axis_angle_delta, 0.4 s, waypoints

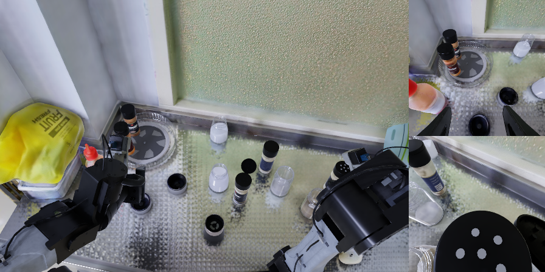R 219 -427 85, 77 28 -58, 33 -94 -1, 37. L 253 90 172, 83 -20 -52, -24 -97 0, 62. Camera -139 -46 805, 60 -6 -80, -10 -100 0

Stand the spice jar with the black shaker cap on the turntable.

right position: 0.1 -0.1 0.2; rotation: -0.10 -1.00 0.01 0.7; gripper: 0.0
left position: 0.0 0.0 0.0; rotation: 0.81 -0.58 0.06 0.1; gripper: 6.2
